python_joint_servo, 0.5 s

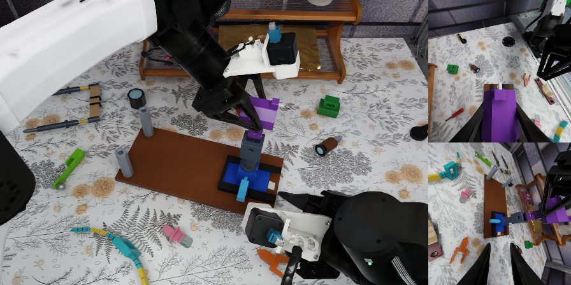R joints 66 42 30 -25 26 -32, 171 -101 159, 69 47 -56, 71 -29 64, 33. L joints -38 122 121 -71 42 62, 304 -69 206, -22 -67 -71, -96 29 1, 42. Camera -30 4 590, 59 -2 -81, -2 -100 1
right.servo_j([1.155, 0.739, 0.516, -0.428, 0.453, -0.554])
right.gripper.move(0.033)
left.servo_j([-0.657, 2.125, 2.110, -1.234, 0.725, 1.080])
left.gripper.move(0.042)

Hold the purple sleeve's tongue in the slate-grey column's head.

right.gripper.move(0.032)
left.servo_j([-0.649, 2.149, 2.143, -1.262, 0.747, 1.095])
left.gripper.move(0.000)
